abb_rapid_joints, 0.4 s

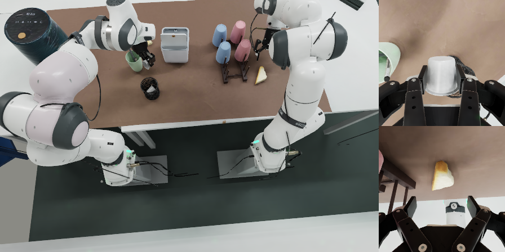R joints 22 23 -31 -109 13 83 -2, 411 -421 78, -69 16 -71, -23 -97 0, 87. L joints -14 -17 -15 -136 -14 119 29, 395 184 177, -6 -13 -99, -72 -68 13, 43. Camera -221 28 1098, 29 -2 -96, -8 -100 -1
T_ROB_R: MoveAbsJ [21.8,23.5,-31.3,-108.6,13.5,83.2,-2.1], vmax, fine, tool0;
T_ROB_R: g_MoveTo 87.1;
T_ROB_L: MoveAbsJ [-13.9,-17.2,-14.9,-135.9,-14.5,118.9,28.7], vmax, fine, tool0;
T_ROB_L: g_MoveTo 42.9;

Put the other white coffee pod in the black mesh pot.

T_ROB_R: g_MoveTo 87.6;
T_ROB_L: MoveAbsJ [-17.4,-29.9,-18.0,-146.3,-10.8,117.8,30.6], vmax, fine, tool0;
T_ROB_L: g_MoveTo 2.8;
